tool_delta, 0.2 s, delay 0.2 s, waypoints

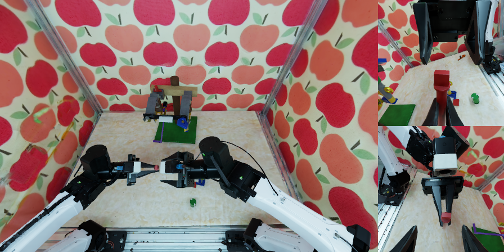R -77 481 219, -94 33 12, -1 -35 94, 59. L -124 525 246, 98 13 13, 7 38 -92, 11. Camera 798, 0 76 65, 100 0 0

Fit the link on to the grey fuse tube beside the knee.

R503507515496501501501 L500500500500499499489
